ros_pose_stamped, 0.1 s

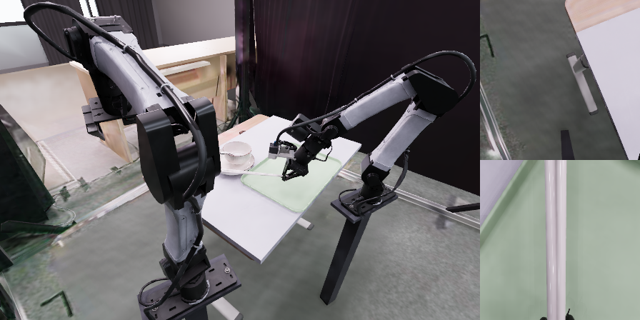R 205 -114 69, 31 38 -87, 78 -63 0, 9. L 278 346 337, 47 -3 -88, -3 -100 1, 92. Camera -321 368 614, 72 -41 -56, -49 -87 0
right_pose: {position: {x: 0.2048, y: -0.1144, z: 0.0686}, orientation: {x: -0.872, y: -0.419, z: -0.229, w: 0.108}}
right_gripper: {position: 0.0088}
left_pose: {position: {x: 0.2777, y: 0.3456, z: 0.3372}, orientation: {x: 0.970, y: -0.014, z: 0.243, w: 0.010}}
left_gripper: {position: 0.0918}

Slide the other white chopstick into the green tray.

right_pose: {position: {x: 0.1891, y: -0.1471, z: 0.0746}, orientation: {x: -0.839, y: -0.475, z: -0.232, w: 0.131}}
right_gripper: {position: 0.0000}
left_pose: {position: {x: 0.2777, y: 0.3456, z: 0.3373}, orientation: {x: 0.970, y: -0.014, z: 0.244, w: 0.010}}
